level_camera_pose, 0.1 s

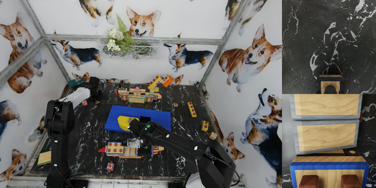R 25 725 228, -10 99 1, 0 -1 100, 63. L -327 758 605, -18 87 45, 93 0 37, 18. Camera 803, 2 76 65, 100 -2 0
R506681307490599501500499600063 L418689401482587545593500537018

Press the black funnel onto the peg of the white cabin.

R506681307490599501500499600085 L413679399481587545592499540000
